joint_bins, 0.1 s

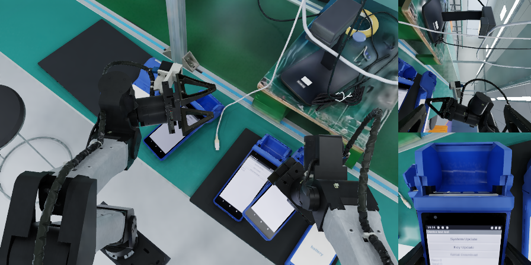R joints 36 95 67 -39 -3 45, 304 1 109, 29 27 -92, -10 -95 -31, 81. L joints 31 68 21 45 73 -89, 302 226 234, 75 -67 -1, 2 1 100, 93. Camera -9 7 811, 37 29 -88, 62 -79 0

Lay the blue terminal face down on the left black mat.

122 122 124 143 106 135 176 128 128 128 128 128 128 255
